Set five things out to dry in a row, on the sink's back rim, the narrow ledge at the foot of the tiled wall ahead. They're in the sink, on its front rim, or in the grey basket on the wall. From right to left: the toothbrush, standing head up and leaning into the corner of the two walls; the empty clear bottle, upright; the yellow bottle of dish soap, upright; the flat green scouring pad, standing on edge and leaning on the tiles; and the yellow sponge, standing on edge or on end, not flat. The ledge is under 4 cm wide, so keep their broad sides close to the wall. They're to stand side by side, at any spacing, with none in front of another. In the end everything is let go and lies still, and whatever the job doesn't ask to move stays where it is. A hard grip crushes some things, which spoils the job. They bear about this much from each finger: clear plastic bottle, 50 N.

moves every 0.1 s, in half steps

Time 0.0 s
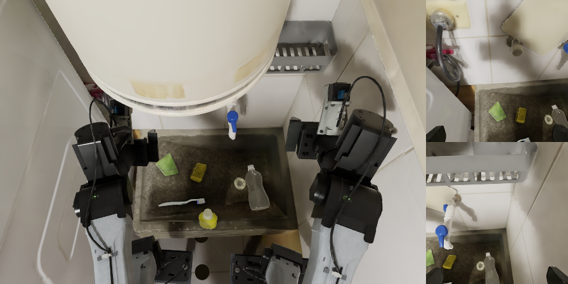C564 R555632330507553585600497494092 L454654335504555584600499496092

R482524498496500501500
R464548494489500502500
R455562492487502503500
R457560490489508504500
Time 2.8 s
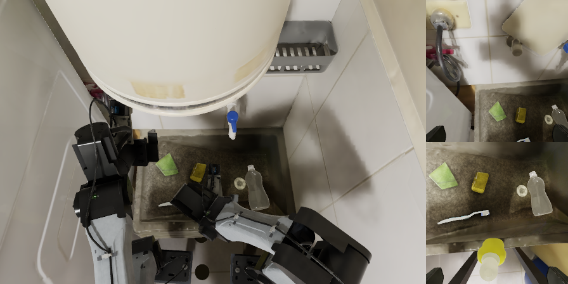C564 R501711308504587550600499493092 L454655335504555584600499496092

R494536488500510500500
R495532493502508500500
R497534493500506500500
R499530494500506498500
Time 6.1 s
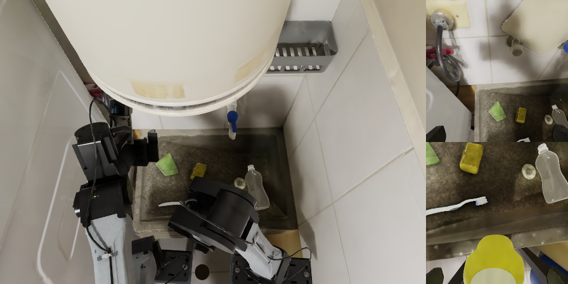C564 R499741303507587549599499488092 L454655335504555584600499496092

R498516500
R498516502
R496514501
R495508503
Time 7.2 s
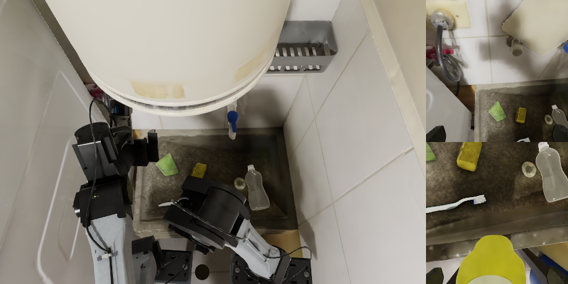C564 R499743303507587549599498488092 L454655335504555584600499496092

R495498503
hold
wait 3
R500500500500500500492
R500500500500500500492
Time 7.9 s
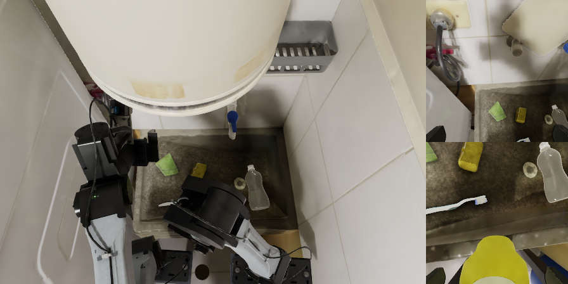C564 R499743303507587549599499488087 L454655335504555583600499496092

R500500500500500500484
R500500500500500500484
R500500500500500500484
R500500500500500500484
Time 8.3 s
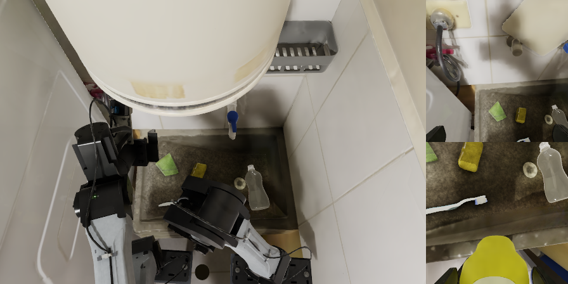C564 R499743303507587549599499488063 L454655335504555583600499496092

R500500500500500500484
R500500500500500500484
R500500500500500500484
R500500500500500500484
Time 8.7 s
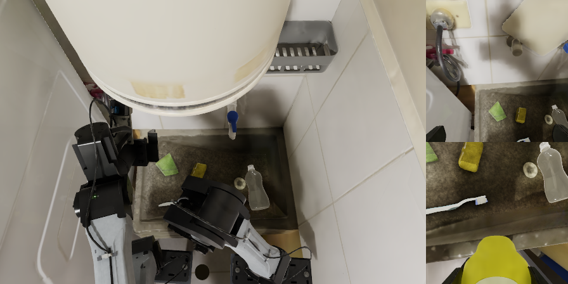C564 R499743303507587549599499488057 L454655335504555583600499496092

R500500500500500500492
R500500500500500500492
R500492500500500500492
R500482500
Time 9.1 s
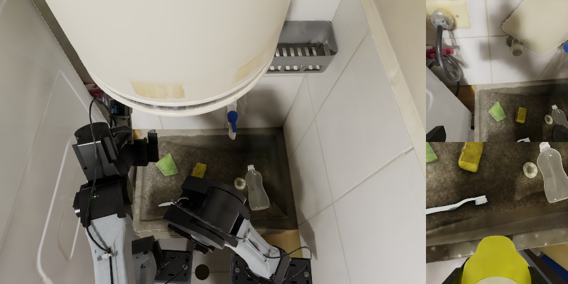C564 R499743303507587548599498488057 L454655335504555583600499496092

R498482502500490500490
R493484503502478502490
R494488501502464502490
R503492497498454498490
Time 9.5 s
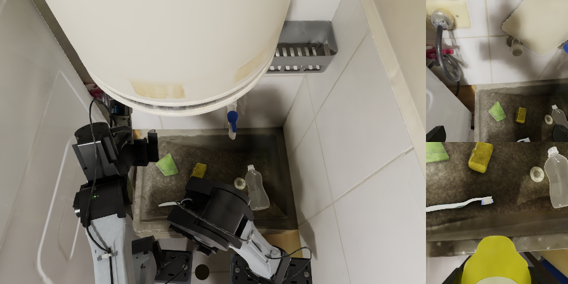C564 R498742304500587550600501498057 L454655335504555583600499496092

R507492495497448495490
R505492495497444495490
R501494494497440495490
R498496491497438495490
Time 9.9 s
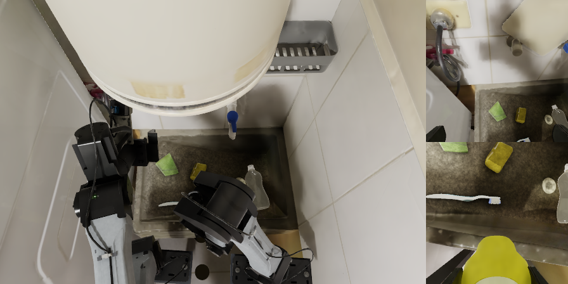C564 R498741304488586549598501522057 L454655335504555583600499496092

R498498489497438495490
R501502486495436493490
R502506482495436493490
R502508480495434493490
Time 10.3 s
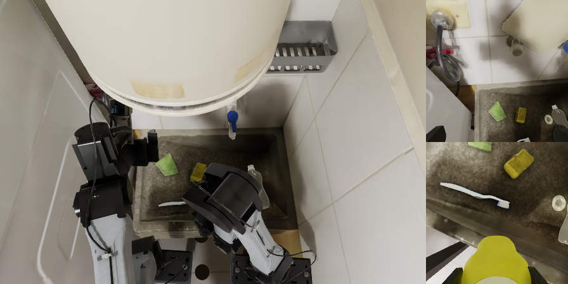C564 R498740306476586545589500546057 L454655335504555583600499496092

R501508476495434495490
R499506475495434497490
R495504476494434499490
R491502477496432501490
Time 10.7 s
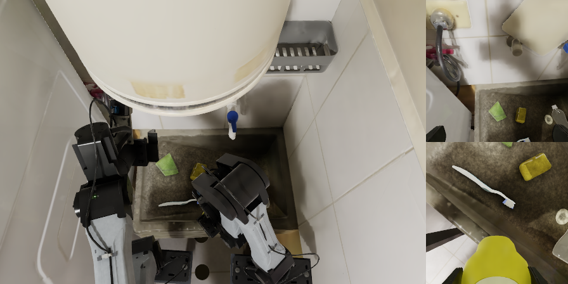C564 R499741305469588537574498568057 L454655335504555583600499496092

R489502477496432501490
R482496482499432506490
R476490488500432508490
R472486496503432513490
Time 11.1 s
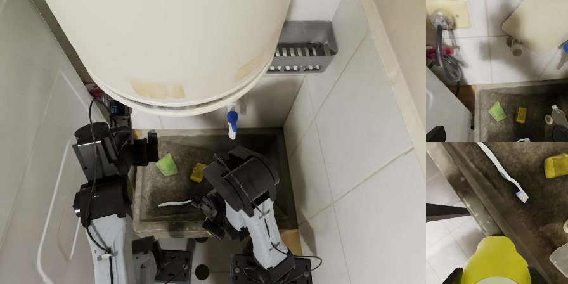C564 R501743302464591522552500585057 L454655335504555583600499496092

R471482500505432515490
R469480499504432517490
R469478499504432517490
R470478497504432519490
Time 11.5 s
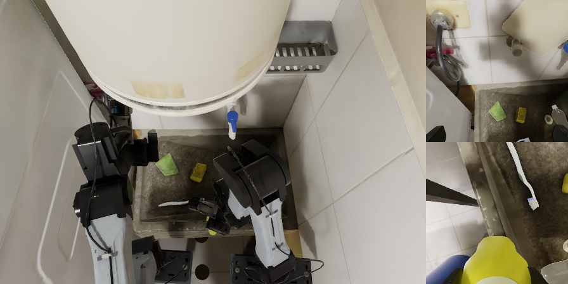C564 R501743302460591509527502596057 L454655335504555583600499496092

R470478497506450520490
R469478499508466520490
R472480498504478519490
R473480500502486517490
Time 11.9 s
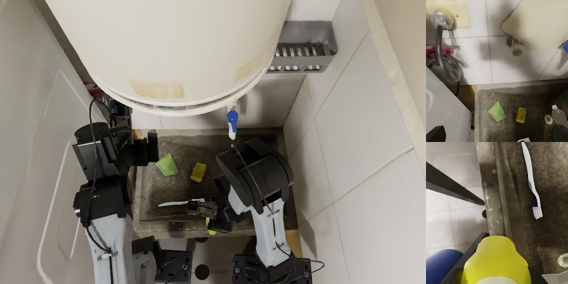C564 R500743302458590504512501599057 L454655335504555583600499496092

R475482501500490516490
R479482501500492516490
R481484502501494513490
R487488503500498510490
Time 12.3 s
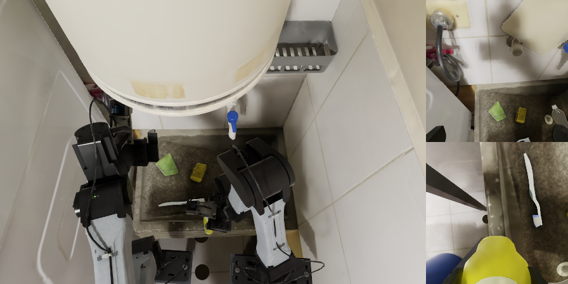C564 R498741302453588503508501600057 L454655335504555583600499496092

R491494502
R496498499
hold
hold
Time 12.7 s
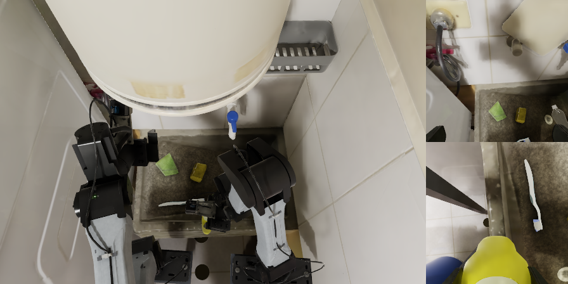C564 R497741302451587502508502600057 L454655335504555583600499496092

hold
hold
hold
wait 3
R504508499505500497490
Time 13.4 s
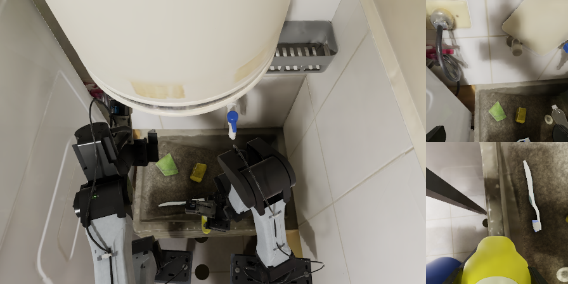C564 R497741302450587503508501600057 L454655335504555583600499496092

R504514501509500496490
R508516494506500493490
R514526476496500489490
R514528474492500490490
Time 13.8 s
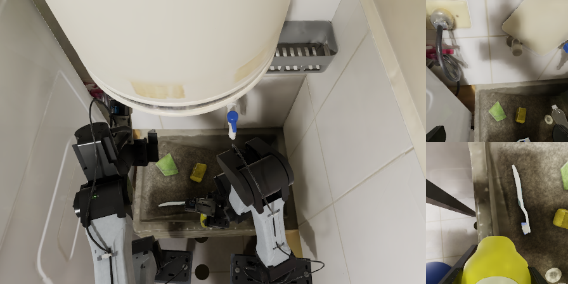C564 R497741305449586509509495599057 L454655335504555583600499496092

R511526478494500492490
R508524481494500492490
R508518483495500493490
R508516483495500493490
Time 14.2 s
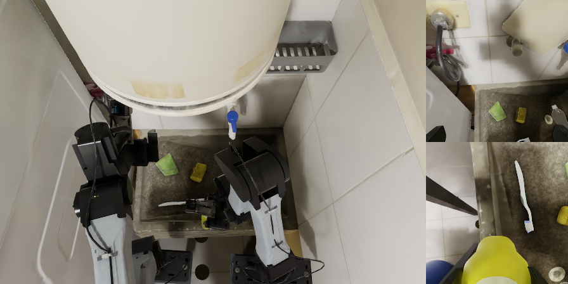C564 R497742305450586509509495599057 L454655335504555583600499496092

R505514485495500495490
R508514483495498495490
R506514481495498495490
R505510487497498495490
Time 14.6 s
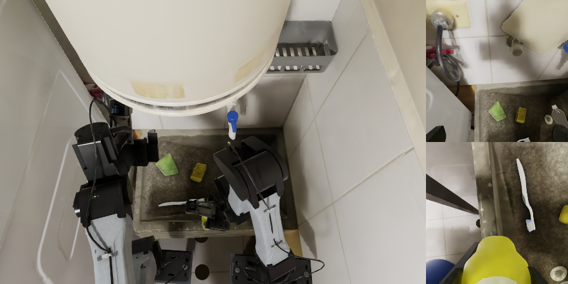C564 R497743304451587508509496600057 L454655335504555583600499496092

R505506489
R506506491
R506506491
R506504493
R506504493
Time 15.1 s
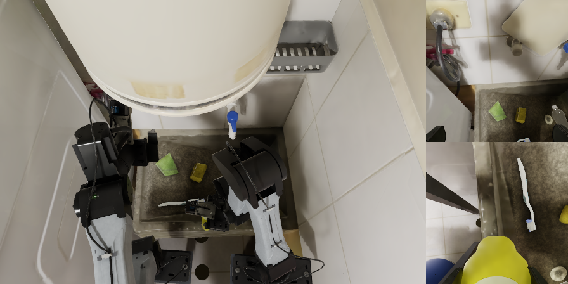C564 R497743304451587508508496600057 L454655335504555583600499496092

R504504493
R504504493
R503504495
R503504495
R503504495
R503504495
R503504497
R503504497
R503504497
R503504495
R503504495498500498537
R503504495498500498537
R502500500500500500521
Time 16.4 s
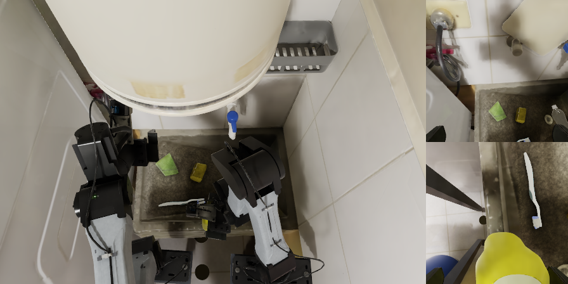C564 R498745301453588505508498600091 L454655335504555583600499496092

R495494511
R495494511
R495494511
R497490512505500515500
R500488510504500528500
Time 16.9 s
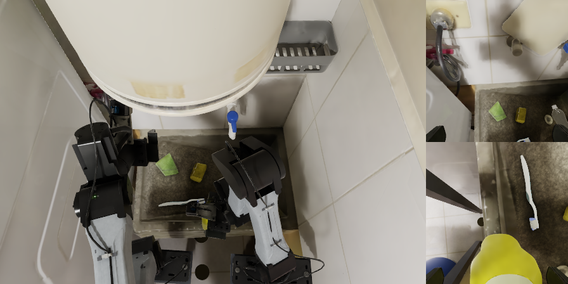C564 R498744304450586509509496599092 L454655335504555583600499496092

R502488500502498537500
R504492484497492540500
R496492483498488545500
R491492486502488548500
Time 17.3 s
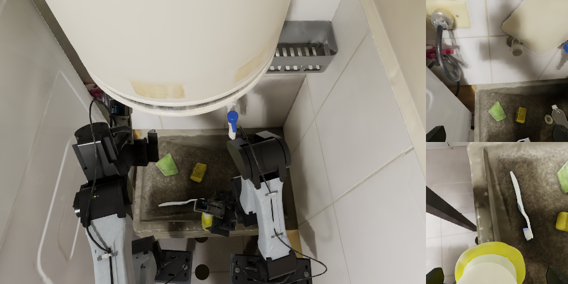C564 R500744305435575511512497599092 L454655335504555583600499496092

R485494486501488549500
R482494488503488550500
R479494495506488548500
R478494497506490548500
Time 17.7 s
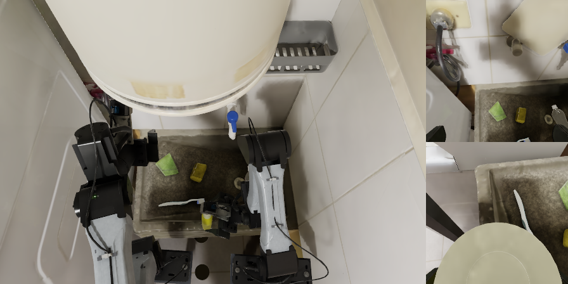C564 R498746304421560509511499599092 L454655335504555583600499496092

R482490498504492536500
R485492495503492533500
R484494500507494534500
R490496500506496526500
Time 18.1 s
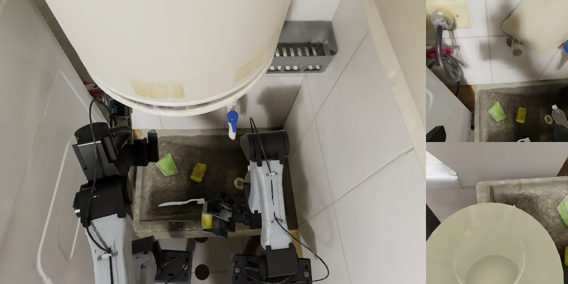C564 R496747305412548509509497600092 L454655335504555583600499496092

R494492492500496518500
R496488499499498512500
R498490502502498509500
R500492502501498506500
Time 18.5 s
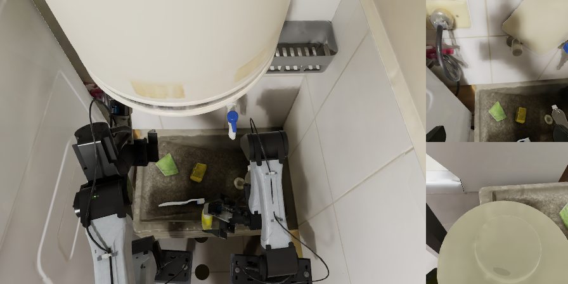C564 R496747304411544508508499600092 L454655335504555583600499496092

R500494500501500506500
R499494504503500505500
R499496504
hold
